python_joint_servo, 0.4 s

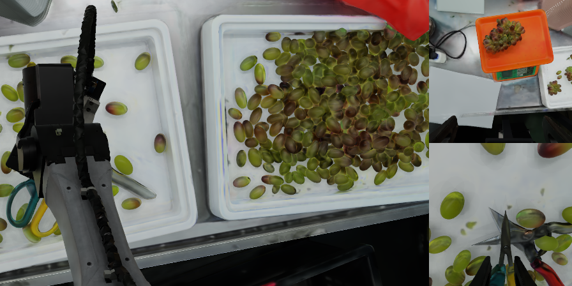R joints 1 118 68 -46 11 30, 322 -241 43, -10 -19 -98, -48 -85 21, 27. L joints 13 78 99 -84 7 11, 275 254 385, 47 -1 -88, 0 -100 2, 93. Camera 377 -51 1054, -4 -38 -92, -4 -92 39
right.servo_j([0.009, 2.051, 1.180, -0.801, 0.188, 0.524])
right.gripper.move(0.027)
left.servo_j([0.231, 1.353, 1.727, -1.473, 0.118, 0.191])
left.gripper.move(0.093)

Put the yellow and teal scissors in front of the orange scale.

right.servo_j([0.000, 2.058, 1.167, -0.778, 0.190, 0.506])
